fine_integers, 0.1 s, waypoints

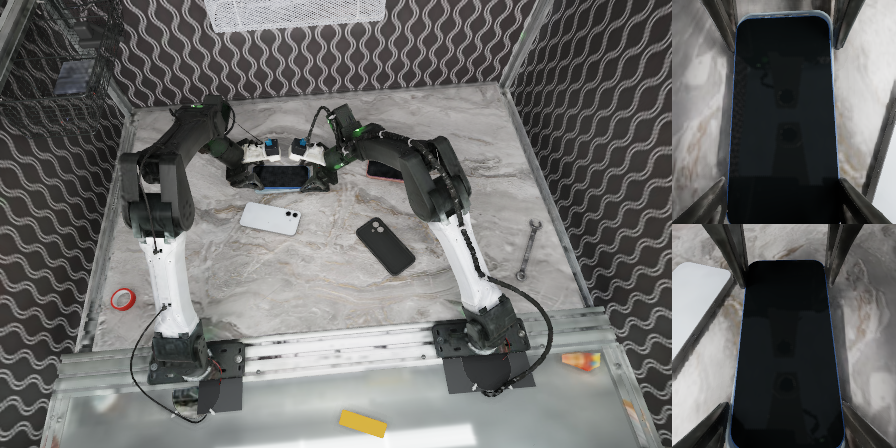R 449 58 14, -1 80 -60, 100 0 -3, 77. L 450 170 36, 1 -47 -89, -100 0 -1, 71. Camera -127 4 848, 46 -2 -89, -8 -100 -2
44927,5783,1410,-16745,-16480,-8047,7689,45003,16986,3569,19517,-19603,4947,7102

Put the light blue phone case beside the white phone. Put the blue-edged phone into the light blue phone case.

44921,5901,1474,-16642,-16600,-8130,3626,44877,16713,3367,19322,-19565,5261,6116
